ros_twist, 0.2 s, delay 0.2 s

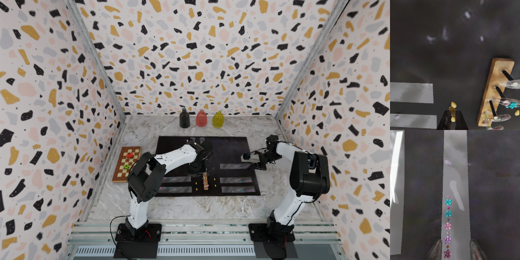R 327 -262 35, 9 54 -84, 100 -2 10, 31. L 262 46 54, 1 -2 -100, 10 -99 3, 6. Camera -122 60 878, 65 -1 -76, 0 -100 1

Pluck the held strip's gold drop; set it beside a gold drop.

right_twist: {linear: {x: 0.000, y: 0.000, z: 0.000}, angular: {x: 0.01, y: 0.01, z: 0.00}}
right_gripper: {position: 0.020}
left_twist: {linear: {x: -0.001, y: 0.002, z: -0.002}, angular: {x: 0.00, y: 0.01, z: 0.01}}
left_gripper: {position: 0.001}
